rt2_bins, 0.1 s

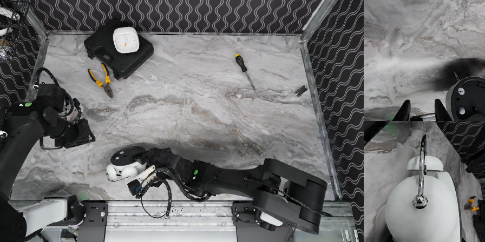R 150 103 86, 22 82 -53, 71 23 67, 53. L 225 267 110, 5 -25 -97, 17 -95 25, 30. Camera 0 -28 852, 37 -1 -93, 0 -100 1

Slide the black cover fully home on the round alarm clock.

0 129 128 129 133 142 127 219 128 127 128 128 128 128 173
